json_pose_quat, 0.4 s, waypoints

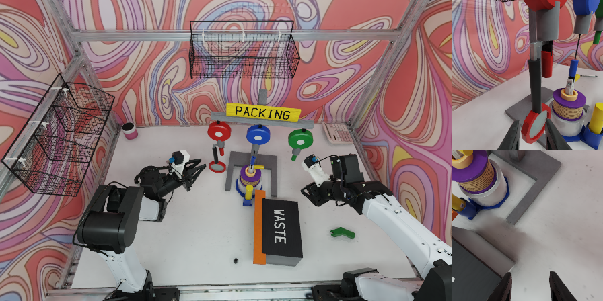R 300 -217 144, 51 32 -80, 48 -87 -4, 37. L 388 143 175, 59 -81 1, -81 -59 0, 26. Camera -114 67 872, 63 -1 -78, -2 -100 0
{"right": {"position": [0.300, -0.217, 0.144], "rotation": [0.096, -0.920, -0.232, -0.300], "gripper": 0.037}, "left": {"position": [0.388, 0.143, 0.175], "rotation": [0.320, 0.629, -0.319, 0.633], "gripper": 0.026}}

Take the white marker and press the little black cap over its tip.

{"right": {"position": [0.324, -0.324, 0.114], "rotation": [0.045, -0.976, -0.207, -0.044], "gripper": 0.038}}
